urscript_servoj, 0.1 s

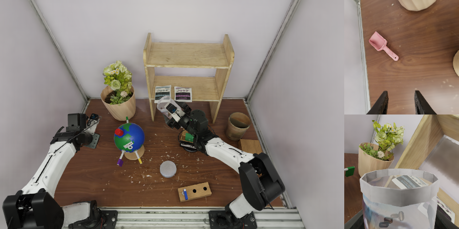R joints 30 89 56 30 -9 -28, 420 -34 266, 78 62 -11, 60 -66 45, 77. L joints 5 72 58 -43 -6 21, 322 353 161, 53 15 -84, -17 -95 -27, 39. Camera -125 -42 883, 64 0 -77, 0 -100 0
servoj([0.5243, 1.5611, 0.9725, 0.5216, -0.1567, -0.4844]) # right
rq_move(45) # right
servoj([0.0928, 1.2583, 1.0114, -0.7468, -0.0968, 0.3635]) # left
rq_move(150) # left

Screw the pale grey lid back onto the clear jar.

rq_move(82) # right
servoj([0.0627, 1.2739, 1.2191, -1.1436, 0.0461, 0.4424]) # left
rq_move(40) # left
